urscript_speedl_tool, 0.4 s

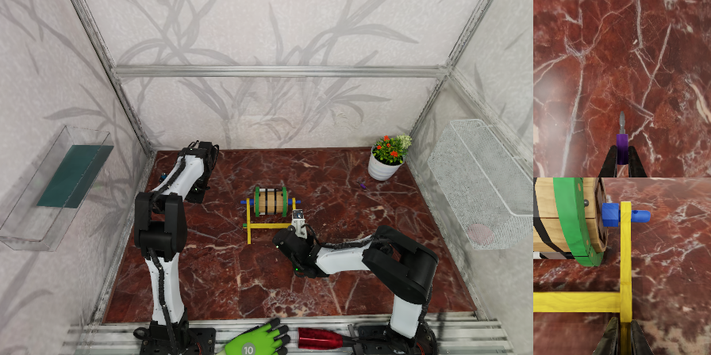R 105 857 450, -1 58 81, 100 -2 2, 10. L -259 791 545, -37 92 9, 10 -6 99, 9. Camera 885, 0 78 63, 100 -1 0

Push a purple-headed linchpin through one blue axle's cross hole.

speedl(in_tool([0.000, 0.000, 0.000, 0.00, 0.00, 0.00]), a=5) # right
rq_move(247) # right
speedl(in_tool([-0.093, 0.028, -0.065, 0.06, -0.67, -0.07]), a=5) # left
rq_move(245) # left
